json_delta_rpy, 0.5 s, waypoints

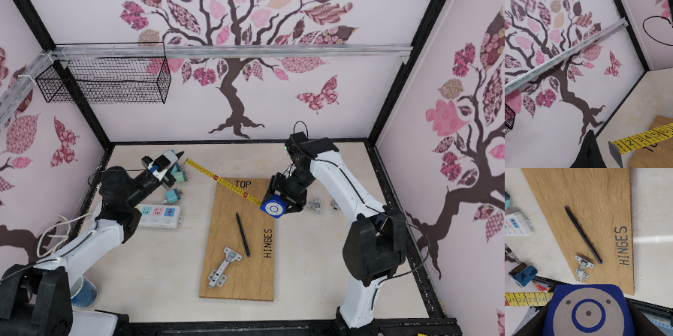R 313 -117 184, -9 50 -86, -32 -84 -45, 64. L 405 145 310, 74 -66 10, -53 -67 -52, 0. Camera -118 -52 883, 63 0 -77, -2 -100 -1

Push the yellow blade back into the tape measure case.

{"right": {"position": {"x": -0.3, "y": -0.3, "z": -0.1}, "rotation": {"roll": 0.2, "pitch": 0.3, "yaw": 0.1}, "grip": 0.25}, "left": {"position": {"x": -28.5, "y": -71.4, "z": -48.0}, "rotation": {"roll": 0.4, "pitch": 0.3, "yaw": 0.6}}}
